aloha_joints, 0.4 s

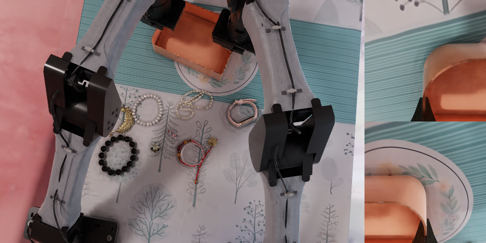R joints 18 148 140 -82 0 32, 468 -65 34, -1 0 -100, -23 -97 1, 2. L joints -13 149 141 -80 0 1, 495 110 33, 4 -1 -100, -24 -97 0, 2. Camera 173 3 751, 14 3 -99, 18 -98 0
[-0.221, 2.605, 2.463, -1.389, -0.001, 0.022, 0.02, 0.317, 2.585, 2.437, -1.434, 0.000, 0.551, 0.02]

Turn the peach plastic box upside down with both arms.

[-0.267, 2.372, 2.081, -1.226, -0.014, -0.192, 0.00, 0.299, 2.476, 2.276, -1.370, 0.013, 0.369, 0.00]
